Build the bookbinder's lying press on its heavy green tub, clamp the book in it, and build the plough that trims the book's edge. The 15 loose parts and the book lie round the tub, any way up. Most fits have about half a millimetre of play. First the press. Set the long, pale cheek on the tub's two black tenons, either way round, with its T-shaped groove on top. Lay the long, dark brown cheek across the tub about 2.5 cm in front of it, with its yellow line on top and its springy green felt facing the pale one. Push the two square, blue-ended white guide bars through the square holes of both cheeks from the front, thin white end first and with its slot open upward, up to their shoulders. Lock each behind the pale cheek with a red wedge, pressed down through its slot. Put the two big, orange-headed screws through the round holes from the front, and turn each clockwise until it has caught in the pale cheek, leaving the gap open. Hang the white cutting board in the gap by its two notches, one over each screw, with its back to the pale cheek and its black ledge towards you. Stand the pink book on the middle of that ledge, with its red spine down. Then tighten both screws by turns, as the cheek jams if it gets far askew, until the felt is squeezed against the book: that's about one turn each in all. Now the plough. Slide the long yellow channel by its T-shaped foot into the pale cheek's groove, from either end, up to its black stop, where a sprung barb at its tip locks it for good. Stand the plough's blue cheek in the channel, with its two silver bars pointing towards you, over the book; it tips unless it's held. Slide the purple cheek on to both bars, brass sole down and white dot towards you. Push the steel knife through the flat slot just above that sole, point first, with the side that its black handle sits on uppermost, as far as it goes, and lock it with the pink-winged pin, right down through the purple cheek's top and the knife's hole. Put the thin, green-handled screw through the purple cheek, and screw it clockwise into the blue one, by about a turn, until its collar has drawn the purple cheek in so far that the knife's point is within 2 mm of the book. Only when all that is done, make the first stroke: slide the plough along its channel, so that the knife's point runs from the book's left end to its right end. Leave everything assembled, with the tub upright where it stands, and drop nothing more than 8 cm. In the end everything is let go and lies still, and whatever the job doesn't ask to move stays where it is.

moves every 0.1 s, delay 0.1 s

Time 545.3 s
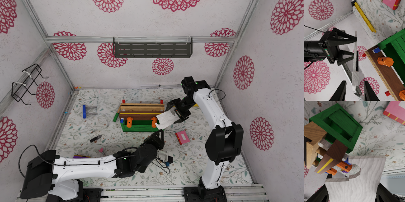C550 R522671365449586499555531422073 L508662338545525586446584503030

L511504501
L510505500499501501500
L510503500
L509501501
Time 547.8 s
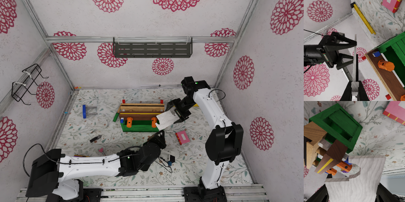C550 R522671365449586499555531422073 L510663339545527585445584503010

R501500500500500500512
R501500500500500500511
hold
hold
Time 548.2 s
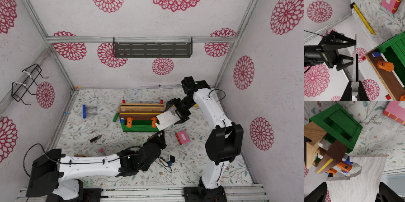C550 R522671365449586499555531422083 L511663339545527585445583502010

hold
R509490504501499500500
R517481507502498500500
R516476515508495500500 L493495504500498501491
R513480521512492500500 L486491508500496503491
R504492518515487499500 L483487512501495503491
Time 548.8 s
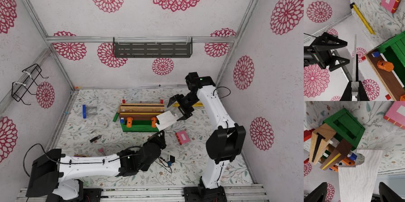C550 R525664368449586504555537425083 L510664339544528585444583502010

R498498517518483499500 L480482515501493502491
R495501517520481498500 L479478516502493501491
R494502519523480497500 L479476515503493500491
R494501519524480496500 L479476515503493500491
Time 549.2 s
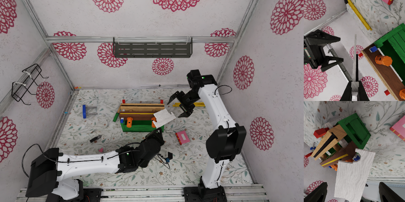C550 R526663371448585509565546439083 L507663343539530587441581499010

R493499518525479496500 L479477516503493501491
R493496518526479496500 L479477516503493501491
R493495518526480496500 L478476515503493501491
R492495518526480496500 L478476513503493501491
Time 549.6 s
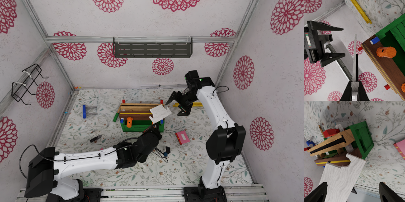C550 R524665374449585515576553461083 L503660348534530589440580496010

R490495517526480496500 L477476512503493502491
R490495517526479496500 L477477512503494502491
R489495517526479496500 L477477512502494502491
R489494517526480496500 L477478512502494502491
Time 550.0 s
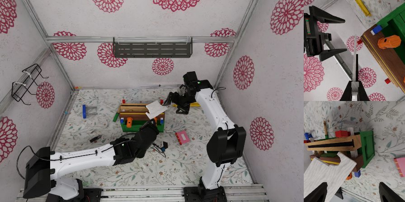C550 R522667377448583521582555486083 L499657352529531591439579493010

R489494516526480496500 L477478511502494502491
R488493515527480496500 L475477512502494503491
R488492516527480496500 L472476514502493503491
R488492515526482496500 L466471517501493503491
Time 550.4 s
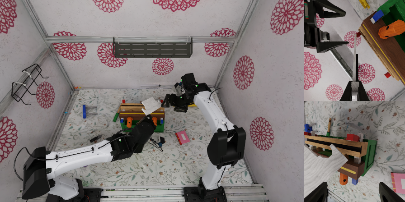C550 R519668379446580526584553511083 L494653356524532592437577490010

R489491515525483496500 L461468519500492503491
R490491513522485496500 L461468517500493503491
R491490512521486497500 L461469514500494503491
R491490512521487497500 L460472511499494504491
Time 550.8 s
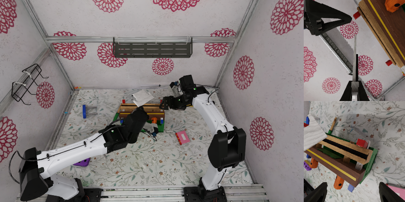C550 R517669380445578531583546533083 L484646363515532594437576484010

R491491510520487497500 L458473511498494505491
R492490510517490498500 L468478506499496504491
R492489510517491498500 L468478504498496503491
R492490509517490498500 L465478502498496503491
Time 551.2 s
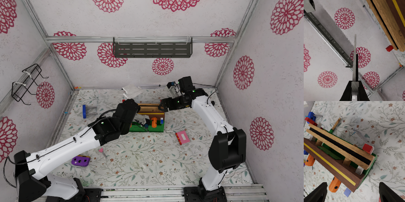C550 R515670381444575534580539546083 L473639368507534594437574478010

R491491508518489497500 L459473505497495503490
R492490509515491498500 L466477502499496502490
R493490508514493499500 L467477498498497502490
R494490508514493499500 L465479497497497502490
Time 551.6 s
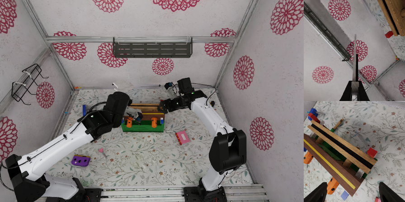C550 R514670381443574536576532556083 L463633371500536593437573472010

R493492506513493499500 L459476498497496502490
R494490507512494499500 L465478497498496501490
R493491504509495500500 L466478493498497500490
R493492501507495501500 L465478491496498499490
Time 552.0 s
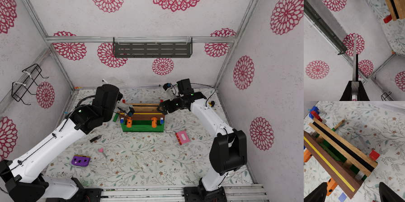C550 R513670382442572537574527561083 L453627372495538592439572467010

R492494498505495502500 L459476491495497498490
R493493499505496502500 L467480491496498498490
R493491501505496503500 L471482489492501493491
R493490502506497503500 L471485489488503488491
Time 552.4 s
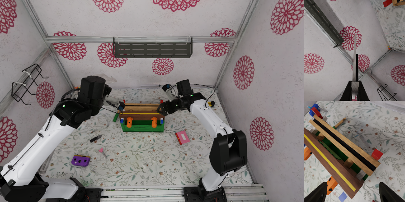C550 R512671380442573536573527563083 L443620372492542591443572462010

R493489503506497503500 L481489491485506483490
R494489503505497503500 L498499491483510481491
R494489504505497503500 L520515493480515480491
R495490503505498502500 L530523495479517480490
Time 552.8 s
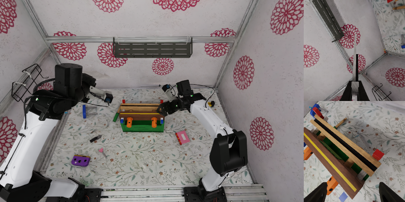C550 R512671380441572537572527564083 L435612371501549587455578457010

R496491503504498502500 L532524497480516479490
R497493502503499501500 L533521497481515478490
R499497502 L533519496481514478490
L533518496481513478490
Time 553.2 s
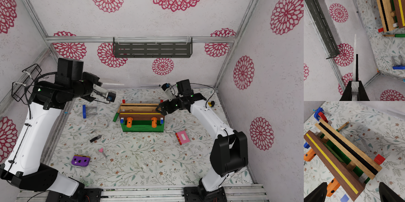C550 R511669381439570538571526566083 L443618373523561576463577448010

L532520496480512479490
L530521496479512479490
L528521496478511479490
L526521495478510479490
